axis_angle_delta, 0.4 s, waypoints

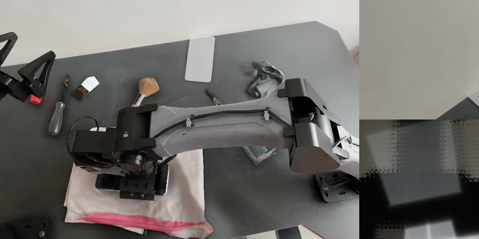R 87 92 32, 2 7 -100, 97 -23 0, 76. L 305 253 242, 78 -62 -2, -62 -78 1, 91. Camera -80 32 667, 42 -7 -91, -16 -99 0

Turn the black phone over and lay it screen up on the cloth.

right position: -0.1 0.1 -1.0; rotation: 0.72 -0.35 0.59 0.3; gripper: 6.2
left position: 0.0 0.1 -0.1; rotation: -0.71 0.58 0.39 0.2; gripper: 9.2
